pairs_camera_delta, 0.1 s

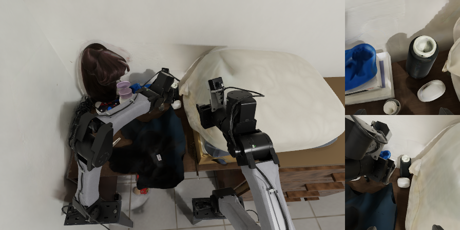R 111 -36 627, -32 -44 84, 94 -28 20, 49. L -38 -109 897, 11 -24 96, 98 17 -7, 66. Camera 849, 1 -55 -83

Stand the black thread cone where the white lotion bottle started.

R: position x=+0 y=+0 z=+0 rotation rx=-0.1 ry=+0.0 rz=+0.0 grip=+1 | L: position x=-32 y=+20 z=-55 rotation rx=+2.9 ry=+4.7 rz=+4.8 grip=+1
